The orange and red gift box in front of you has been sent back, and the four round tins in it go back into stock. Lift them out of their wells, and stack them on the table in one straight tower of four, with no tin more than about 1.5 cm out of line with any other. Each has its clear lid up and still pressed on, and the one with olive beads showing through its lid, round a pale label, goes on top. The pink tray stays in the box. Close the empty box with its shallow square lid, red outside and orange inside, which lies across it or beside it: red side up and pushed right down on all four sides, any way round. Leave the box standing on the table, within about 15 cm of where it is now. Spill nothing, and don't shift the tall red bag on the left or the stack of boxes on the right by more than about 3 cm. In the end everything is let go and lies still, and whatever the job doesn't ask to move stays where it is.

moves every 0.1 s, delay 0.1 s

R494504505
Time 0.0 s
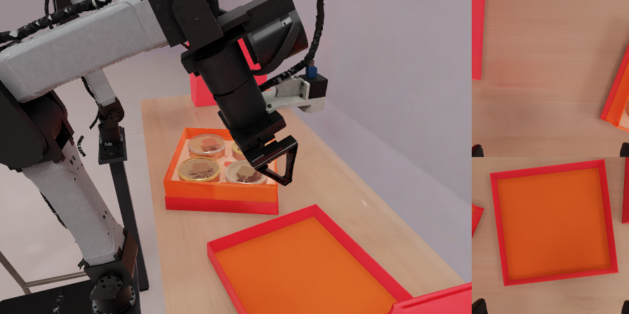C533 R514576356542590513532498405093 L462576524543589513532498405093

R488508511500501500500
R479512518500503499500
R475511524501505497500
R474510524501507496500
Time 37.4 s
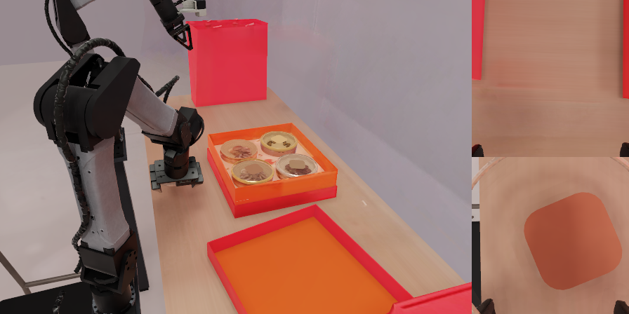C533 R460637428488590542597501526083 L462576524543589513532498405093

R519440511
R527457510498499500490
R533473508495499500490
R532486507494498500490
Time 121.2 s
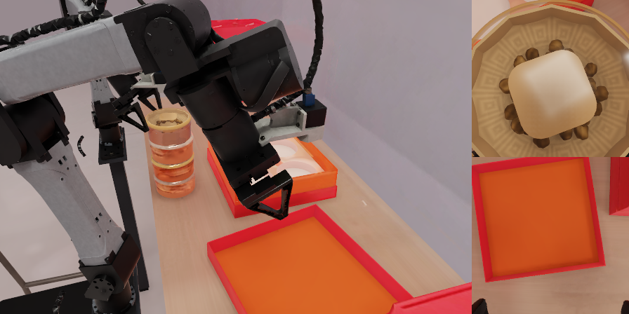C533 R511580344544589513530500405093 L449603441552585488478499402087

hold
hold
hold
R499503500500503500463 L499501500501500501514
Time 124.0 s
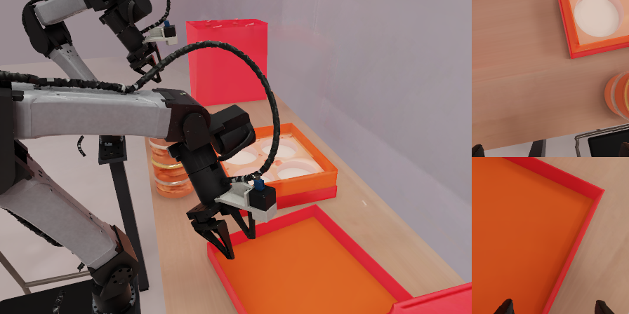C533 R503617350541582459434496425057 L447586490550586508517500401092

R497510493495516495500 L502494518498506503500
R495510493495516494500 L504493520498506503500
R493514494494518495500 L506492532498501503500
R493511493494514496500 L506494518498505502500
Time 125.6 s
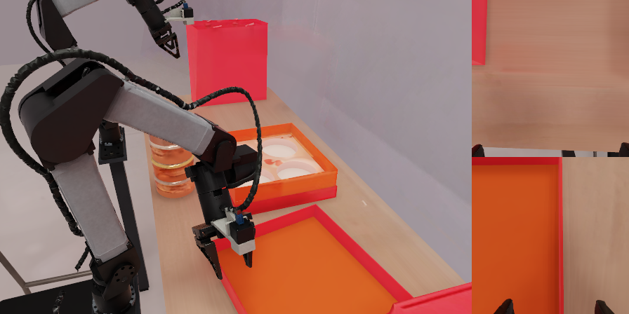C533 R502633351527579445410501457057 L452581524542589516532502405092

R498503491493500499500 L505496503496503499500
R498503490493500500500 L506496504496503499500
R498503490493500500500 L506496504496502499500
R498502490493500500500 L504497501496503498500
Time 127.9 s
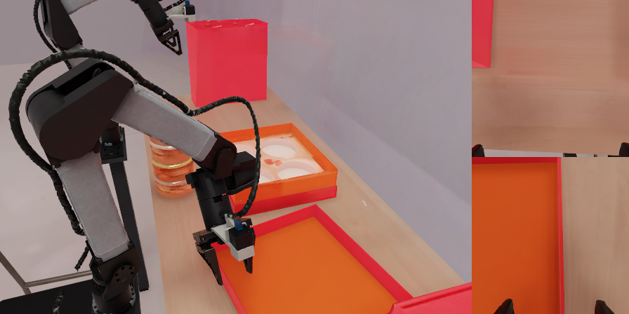C533 R502635350528577443410501457057 L453580527542589515532501405092

R498496493495499501500 L502499496497502499500
R498496493495499501500 L502499496497502499500
R498496493495499501500 L502499497498502499500
R498496494495499501500 L502499497498502499500
R498496494495499501500 L502499497498502499500
R498496493495499501500 L502499497498502499500
R498500492495499501500 L502499497498502499500
R498504491495499501500 L502499497
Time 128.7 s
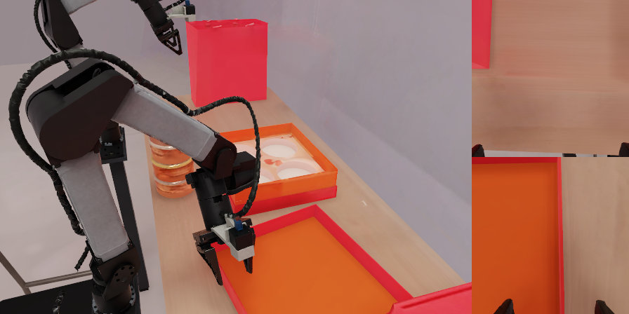C533 R502636350528577443410501457057 L453580526543589514531500405092

R498512490495499501500 L501499498
R499517488495499501500
R500514489495499501500
R502512491496499500500
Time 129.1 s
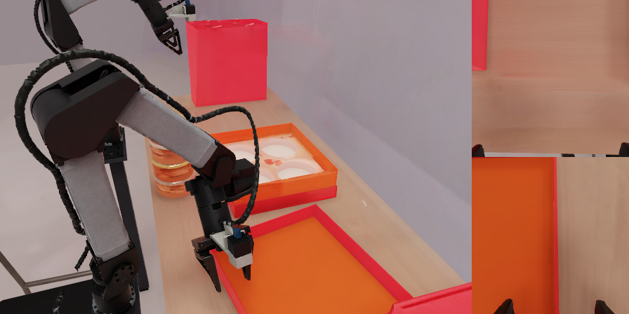C533 R501640348526577442409499458057 L453580526543589513530499405092

R503509493496498499500
R501510492496498500500
R501509491496498500500
R501507491496499500500
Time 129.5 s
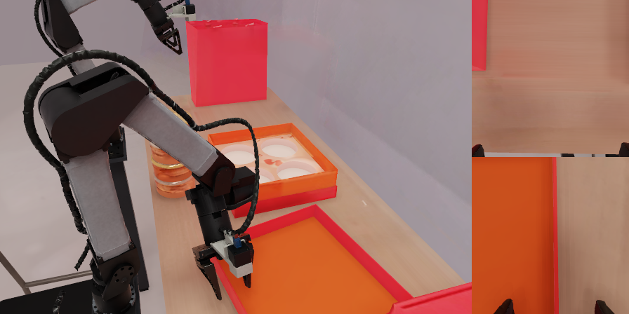C533 R501644348527577443409501458057 L453580526543589513530499405092

R501506492496499500500
R500506492495499501500
R500506492495498501500
R499503492495499501460
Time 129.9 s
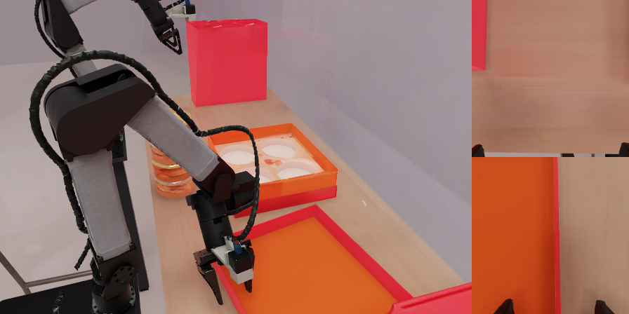C533 R502647347528577443409501458047 L453580526543589513530499405092

R499500492495499501460
R499499493495499501463
R499499492495499501482
R499498493495499501495
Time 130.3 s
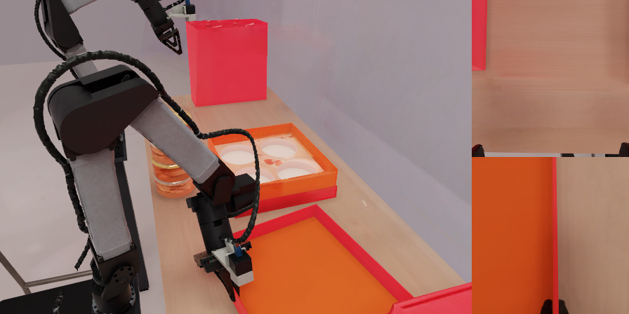C533 R502647347528577443410500457003 L453580526543589513530499405092

R499498493496500500500
R499498493496500500500
R499498493496500500500
R499498493496500500498
R499498493496500500498
R499498493496500500498
R499498493496500500498
R499498493496500500498
R499498494496500500498
R499498494496500500498
R499499494497500500498
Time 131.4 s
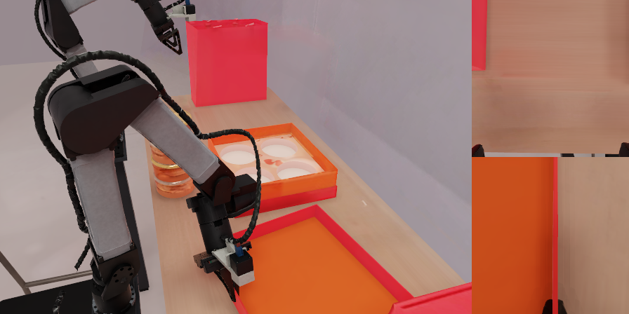C533 R502647347528577443410500456003 L453580526543589513530499405092

R499498494497500500498
R500497495497500499498
R501496495497500498498
R504492496497501496498
R506488497497501494498
R509477498497501493498
R511466499497502491498
R511449500498502491498
R514437503500502489498
R515426504501502489498
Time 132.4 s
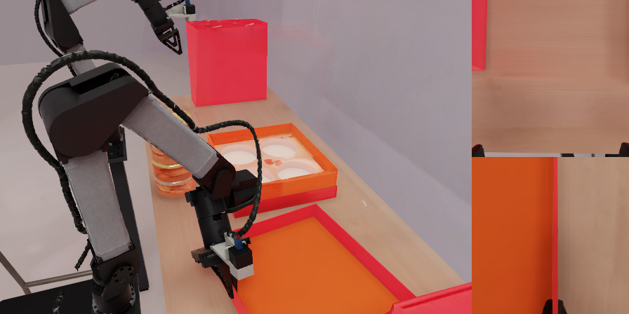C533 R502636346528576441410499456003 L453580526543589513530499405092

R511422501500502490498
R508422500499501492498
R504425499499501494498
R510434505499497495498
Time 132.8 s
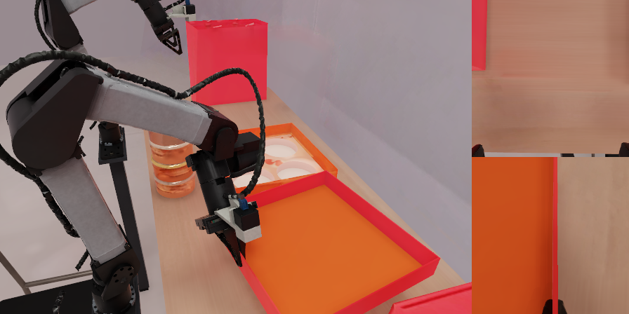C533 R504618348530575442410502456003 L453580526543589513530499405092

R517442512499494494498
R527457521499489494498
R534469527499486494498
R534478529500486494498
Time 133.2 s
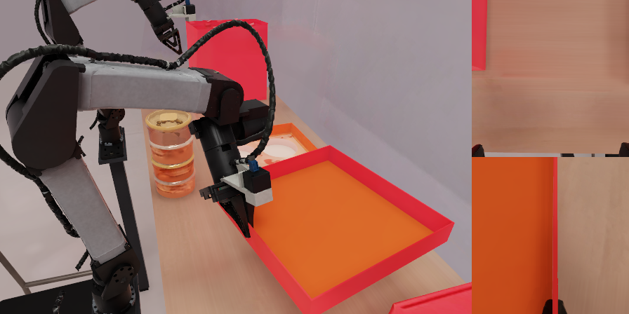C533 R509606351533575442414500450003 L453580526543589513530499405092

R538482533501485493498
R543481537503485490498
R546480540505485489498
R548480543506484488498
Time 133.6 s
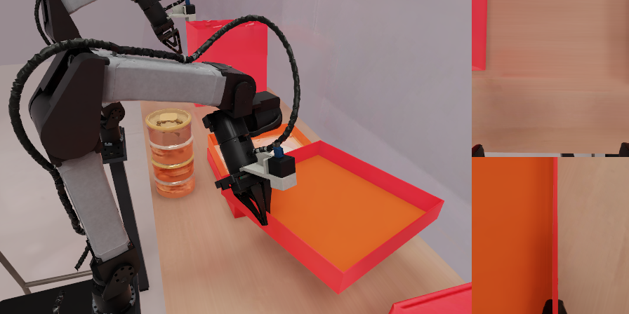C533 R517607358538575446422494438003 L453580526543589513530499405092

R549479545506483488498
R546479544507483488498
R544479549508481488498
R543479553509480488498
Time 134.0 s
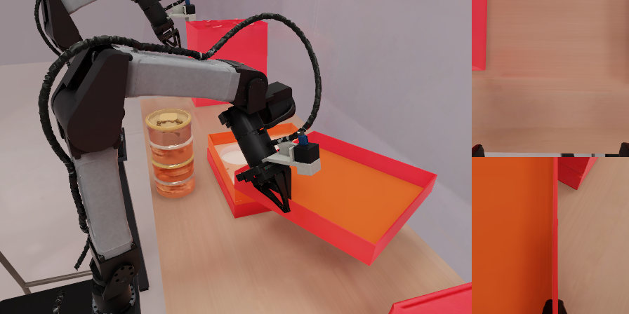C533 R526607366546574451433493426003 L453580526543589513530499405092

R537478550510482489498
R536478556511480489498
R533477560512478489498
R529477554512481489498
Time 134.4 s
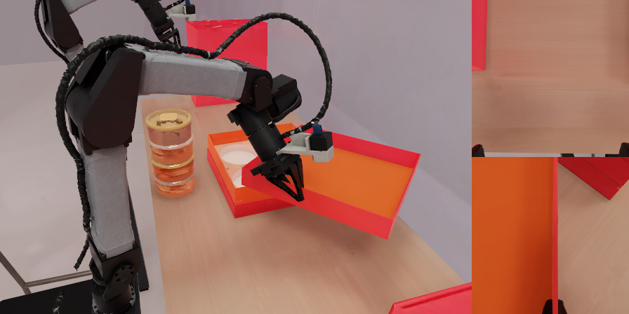C533 R533607377554574461450491414003 L453580526543589513530499405092

R529476559513479490498
R530474562514478490498
R528474557514481489498
R528475561515480489498
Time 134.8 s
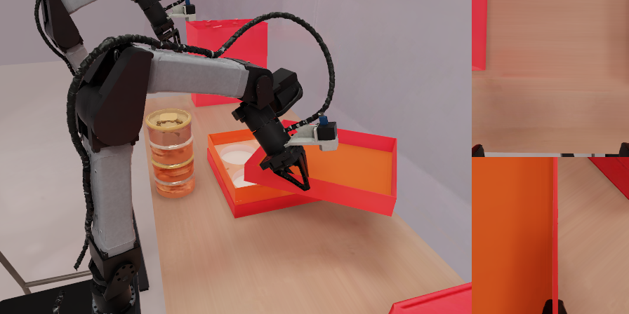C533 R537608386559575471466490406003 L453580526543589513530499405092

R527475562515479490498
R525475556516483490498
R524479554516484490498
R521482550516486489498
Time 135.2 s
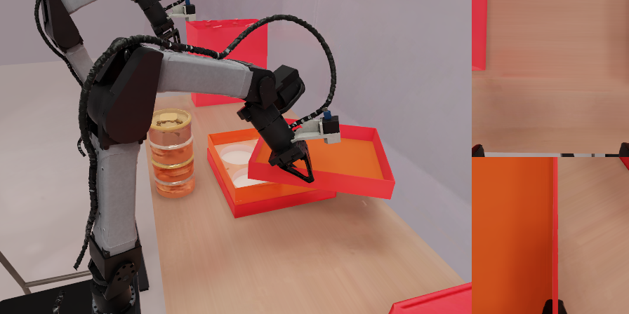C533 R540610393561576479480490403003 L453580526543589513530499405092

R520483547516488489498
R518486543516491490498
R514490538516493491498
R512492534516494491498
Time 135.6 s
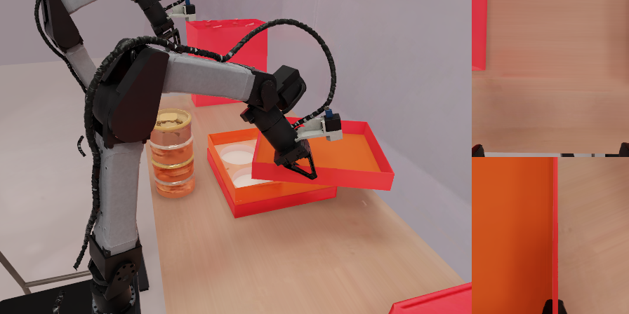C533 R542612397563576484486491401003 L453580526543589513530499405092

R511491532515495492498
R512488533515495491498
R513485533516496491498
R513486532516496491498
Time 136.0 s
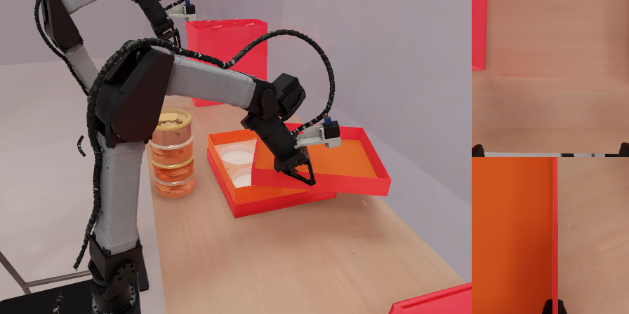C533 R542616397563576484487490401003 L453580526543589513530499405092

R512486532516496491498
R511484531516496491498
R511482531516497491498
R512479531516497491498
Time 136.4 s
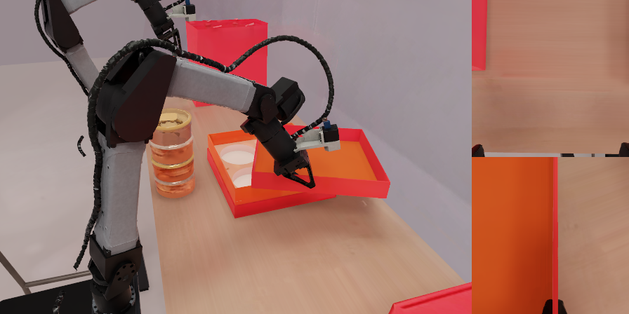C533 R542618397563576484487490401003 L453580526543589513530499405092

R512478531516497491498
R512478531516497491498
R511478531515497491498
R511478531515497491498
R511478531515497491498
R511478531515497491498
R512478530515497491498
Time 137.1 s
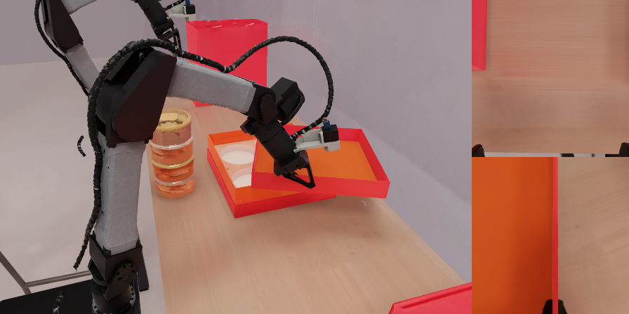C533 R542617398564576486488492401003 L453580526543589513530499405092

R512479528515497492498
R512480522513498493498
R512480518512500493498
R512480516511500493498
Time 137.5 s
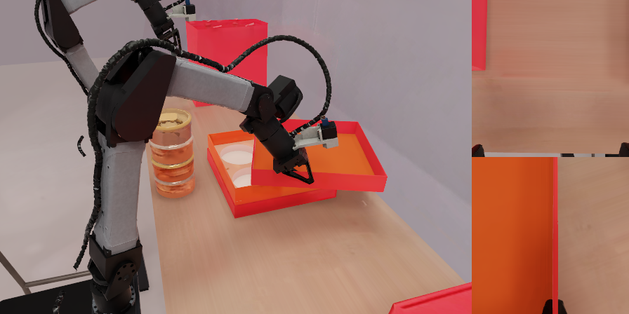C533 R542617401564576490490495401003 L453580526543589513530499405092

R512480515511500493498
R512480515511500493498
R512480515510500493498
R512480515510500492498
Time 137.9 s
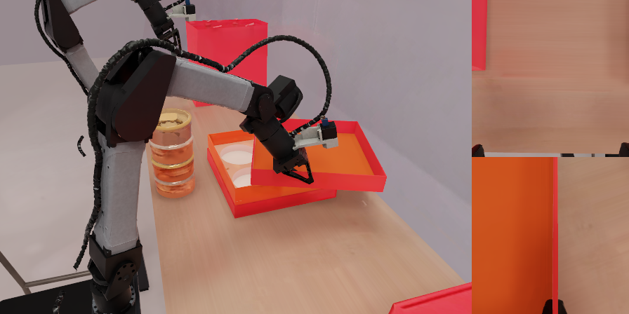C533 R542617401564576491490496401003 L453580526543589513530499405092

R512480515510501492498
R512480515510501492498
R512480514510501493498
R512480514510500493498
R512480515510500493498
R512480515510500493498
R512480514510500493498
R511486516511500493498
R510492517512500493498
R510500518513500494498
R508506518513499494498
R507506517512499495498
R508504516510499495498
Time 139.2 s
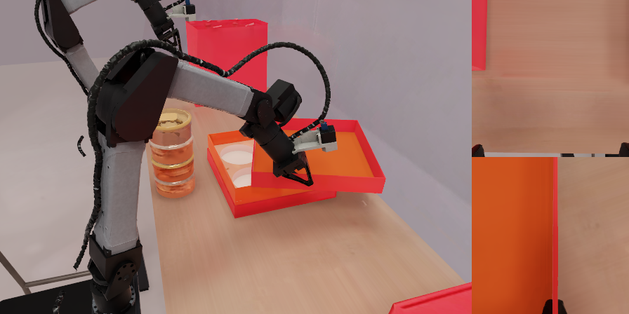C533 R542621402564576493491499400003 L453580526543589513530499405092

R509500516510500495498
R509497515509500495498
R507496513508500496498
R505497511507499497498
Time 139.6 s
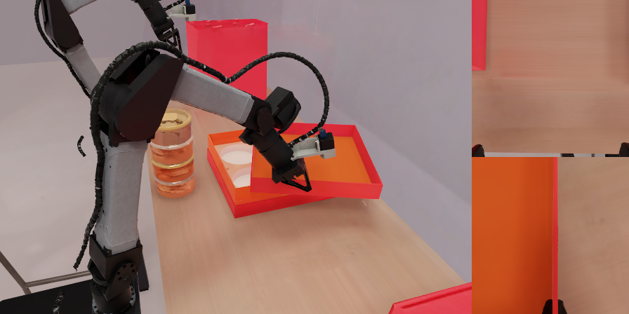C533 R542624402564576493491499400003 L453580526543589513530499405092

R504497510506499497498
R504498510506499498498
R504498509505499498498
R504498509505499498498
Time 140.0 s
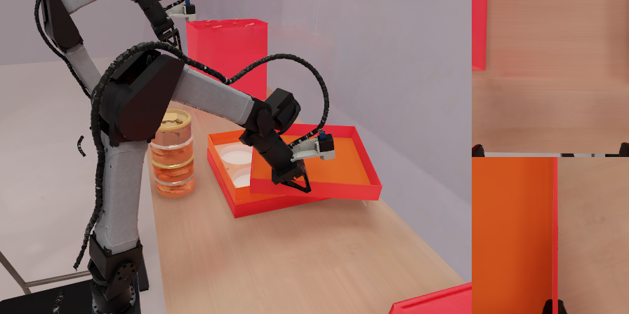C533 R542624403564577494491499400003 L453580526543589513530499405092

R504498509505499498498
R504498509505499498498
R504498509505499498498
R503498509505499498498
R503498508504499498498
R503497506504500498498
R503497505503500498498
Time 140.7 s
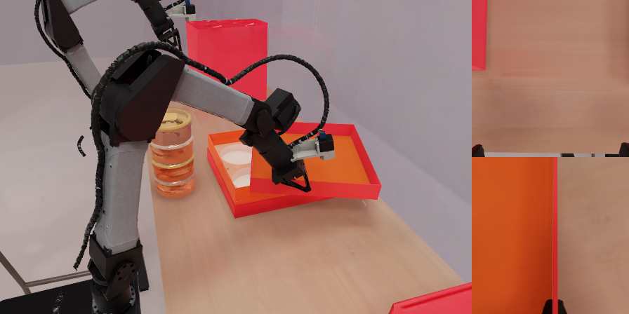C533 R542625403564577495492501400003 L453580526543589513530499405092

R503497505503500498498
R503497505503500498498
R503497504503500498498
R503497504503500498498
R503497504502500498498
R503497504502500498498
R503497504502500498498
R503497504502500498498
R503497504502500498498
R503497504502500498498
R502497503
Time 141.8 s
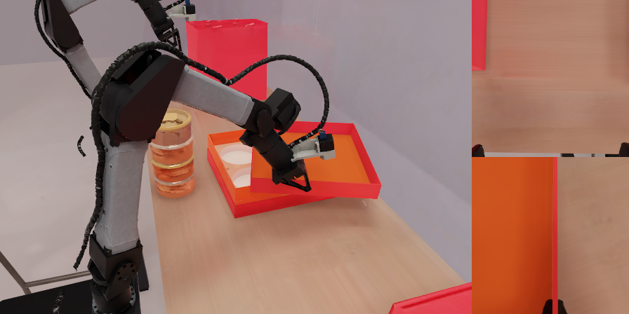C533 R542624404565576497492502400003 L453580526543589513530499405092

R501498502
hold
hold
hold
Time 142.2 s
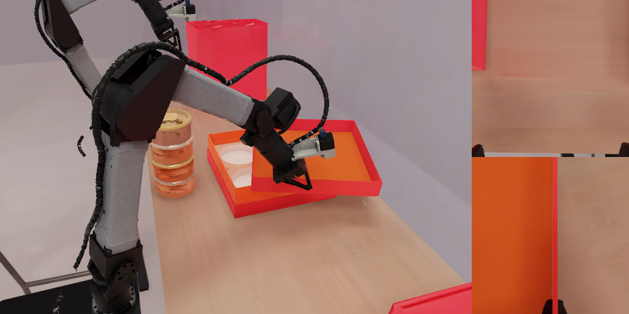C533 R543624405565576497492503400003 L453580526543589513530499405092

R499500499499501501498
R499502499
R499503499497501502498
R499504499496501502498
R499504499496501502540
R499504499497501502540
R498503497496500503535
R496506492493500504511
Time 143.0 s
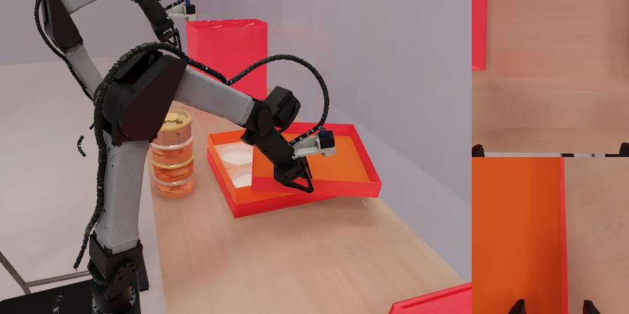C533 R544623407567574499491507401046 L453580526543589513530499405092

R495508490492500505505
R494509489492500505500
R493510489491499506500
R493510489491499506500
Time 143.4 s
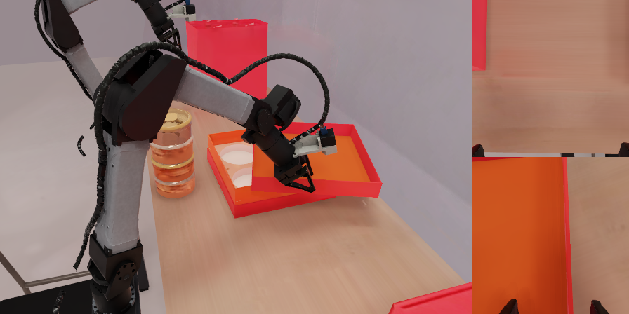C533 R544622407568574500491508401051 L453580526543589513530499405092

R493510489491499506500
R493510489491499506500
R492504489491499506500
R492498489491499506500
R490485489491499506500
R487474487491499507500
R484472485494498508500
R481472482497497508500
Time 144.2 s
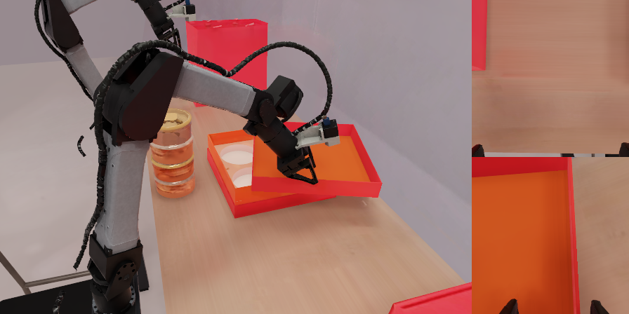C533 R545614409568573502492510401051 L453580526543589513530499405092

R479485480503494510540
R480497479508491512540
R481510478512490514523
R481520480514488515500
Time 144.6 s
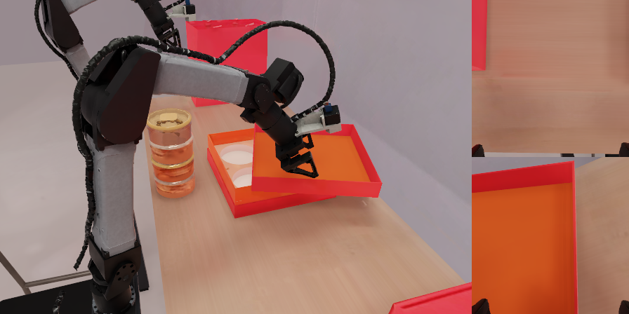C533 R542609405564575516495525403091 L453580526543589513530499405092

R481521486516486514500
R481518491518484512500
R482514493520484511500
R482511495521484510500
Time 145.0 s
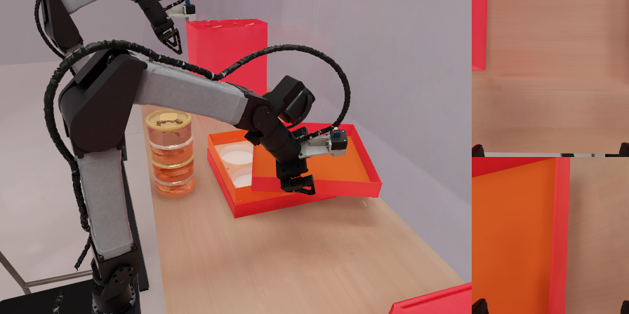C533 R541613401556575534498542409092 L453580526543589513530499405092

R482510496521483509500
R480510497522483509500
R480509497523483508500
R479508497523483508500
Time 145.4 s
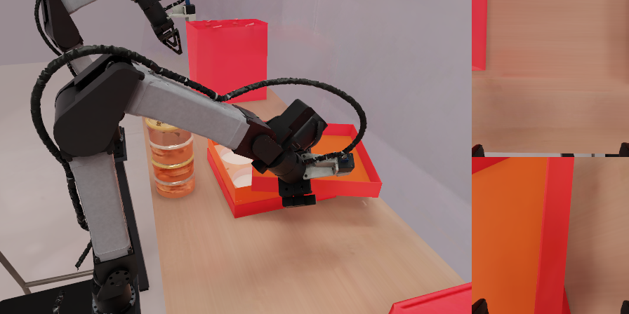C533 R539616397546567559503565424092 L453580526543589513530499405092

R480506498524483508500
R480507498524483508500
R480511498524483509500
R478516497524484510500
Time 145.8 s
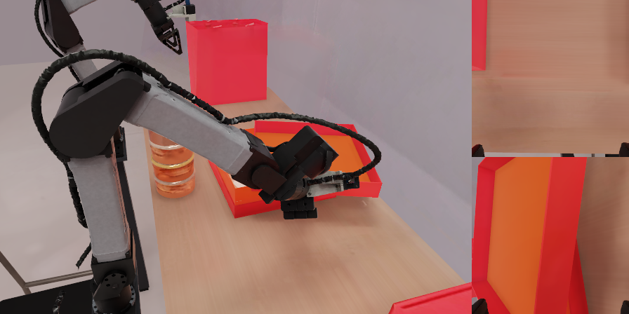C533 R538617395536551578507582443092 L453580526543589513530499405092

R478515497525484511500
R478511496526485511500
R480508496526485510500
R480507495527485510500
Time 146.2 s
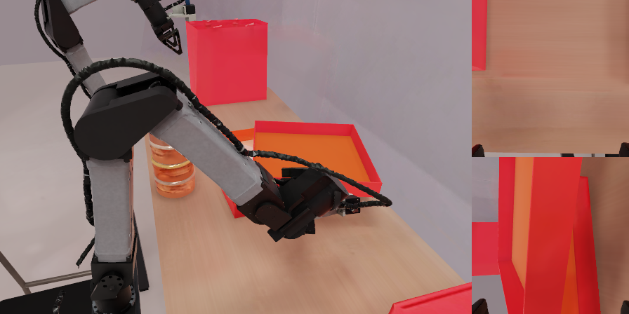C533 R536620393526535590506592462092 L453580526543589513530499405092

R481507495526485510500
R481506495526486510500
R483503501521488508500
R486499505516490505500
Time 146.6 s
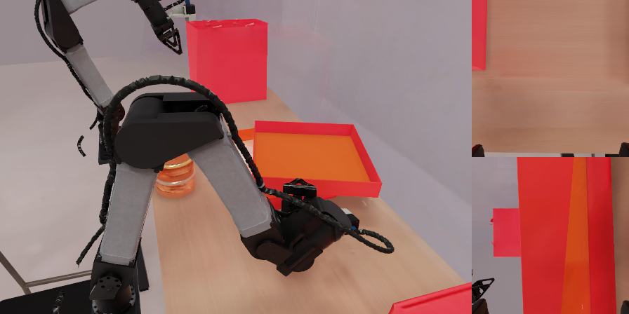C533 R533624392515514598500599486092 L453580526543589513530499405092

R490495507512492503500
R493495506508494502500
R492499507504495503500
R492501508502497503500
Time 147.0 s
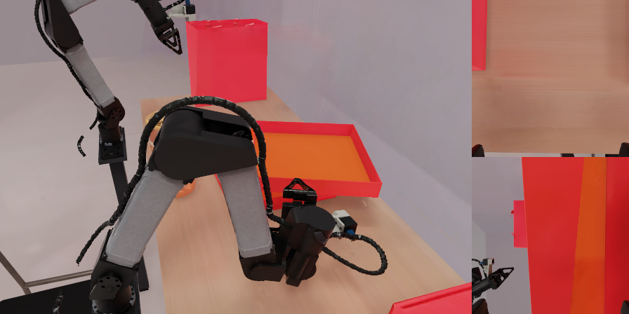C533 R533621394510503599502600496092 L453580526543589513530499405092

R494505508501498504500
R495509507500499506500
R496512503499500507500
R498513501499500507500
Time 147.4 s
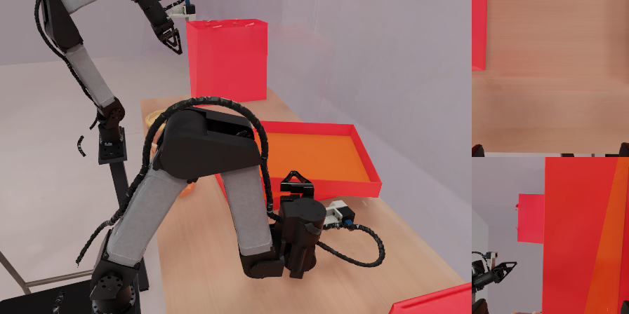C533 R531620397507502600504600498092 L453580526543589513530499405092

R498514499499500507500
R498514499499500507500
R498514499499500507500
R498514499498500507500
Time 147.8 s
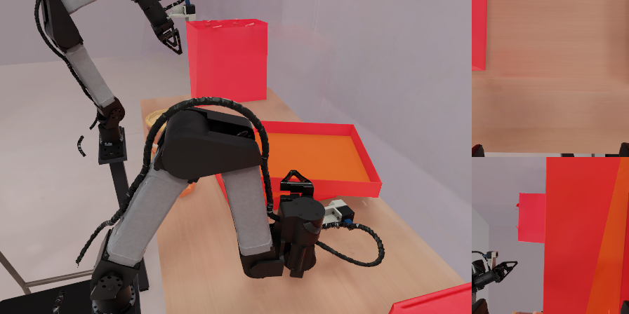C533 R531620397507502600504600498092 L453580526543589513530499405092

R498514499498500507500
R498514499498500507500
R498513499499500506500
R498513499499501506500
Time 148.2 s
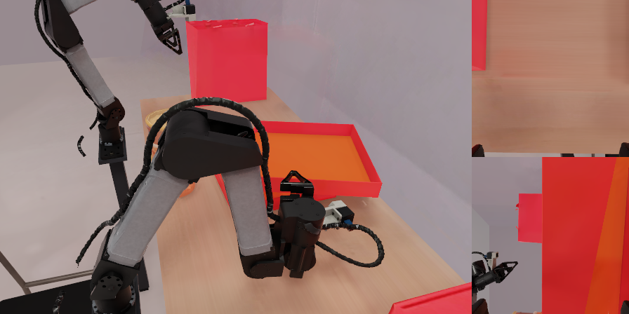C533 R531620397507502600503600498092 L453580526543589513530499405092

R498513499499501506500
R498514499498500507500
R498515499498500507500
R498515499498500508500
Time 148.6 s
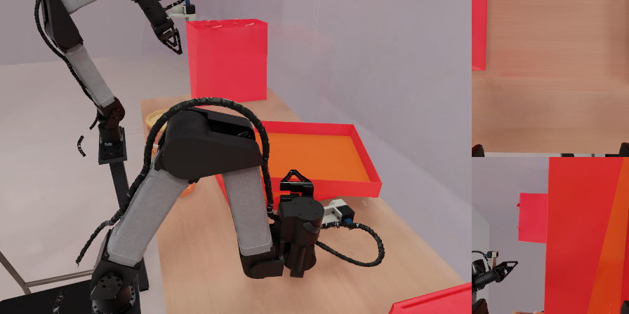C533 R531620397507502600503600498092 L453580526543589513530499405092

R498514499498500507500
R498514499498500507500
R498513499498500506500
R498513499498500506500
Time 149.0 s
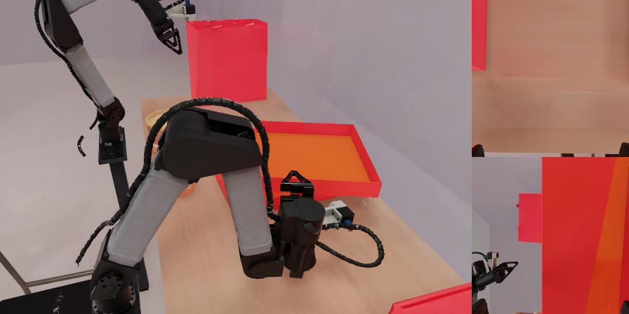C533 R531620397507502600502600498092 L453580526543589513530499405092

R498512499499500506500
R498512499499500505500
R498512499499501505500
R498513499498501506500
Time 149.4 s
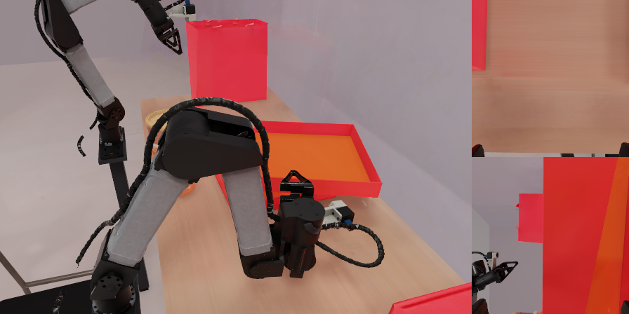C533 R531620397507501600504600498092 L453580526543589513530499405092

R498514499498500507500
R498515499498500507500
R498514499498500507500
R498513499498500506500
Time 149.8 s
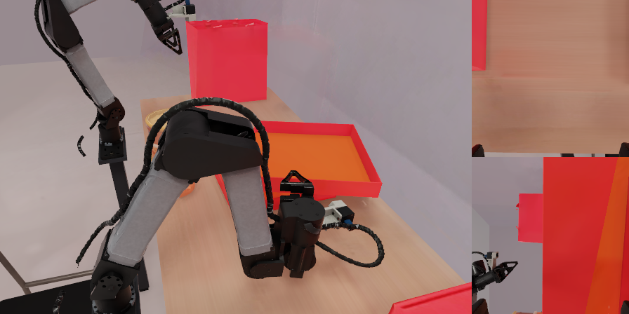C533 R531620397507502600503600498092 L453580526543589513530499405092

R498513499499500506500
R498512499499500506500
R498512499499500506500
R498513499498501506500
